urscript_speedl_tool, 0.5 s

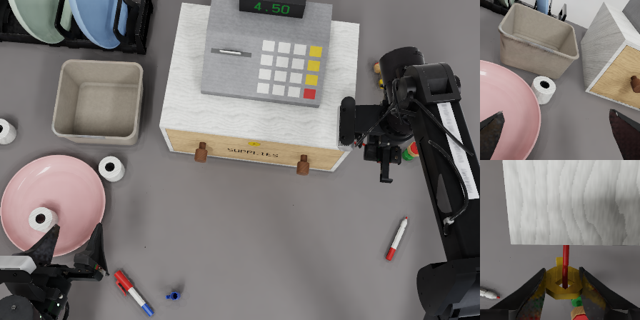R 255 795 255, -2 100 0, 12 0 99, 28. L -260 781 98, 19 35 92, 92 -40 -4, 86. Camera 907, 2 96 28, 100 -2 0

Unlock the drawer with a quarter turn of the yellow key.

speedl(in_tool([-0.037, 0.002, -0.001, 0.00, -0.02, 0.00]), a=5) # right
rq_move(255) # right
speedl(in_tool([0.000, 0.000, 0.000, 0.00, 0.00, 0.00]), a=5) # left
rq_move(0) # left
